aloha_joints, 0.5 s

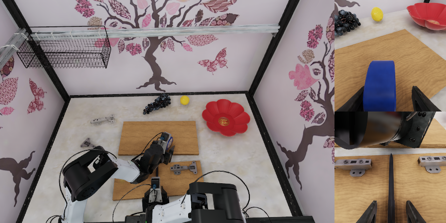R joints 88 111 56 -32 61 87, 156 1 47, 87 -1 -50, -1 -100 0, 41. L joints -51 117 51 41 -18 -8, 362 -49 54, 79 -45 -41, -51 -86 -2, 61. Camera -115 -47 891, 63 -1 -77, -2 -100 -1
[-0.887, 2.049, 0.888, 0.712, -0.322, -0.139, 0.65, 1.536, 1.945, 0.981, -0.566, 1.057, 1.523, 0.44]

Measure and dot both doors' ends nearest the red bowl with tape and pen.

[-0.868, 2.073, 0.910, 0.734, -0.323, -0.131, 0.66, 1.475, 1.970, 0.936, -0.385, 1.049, 1.400, 0.42]
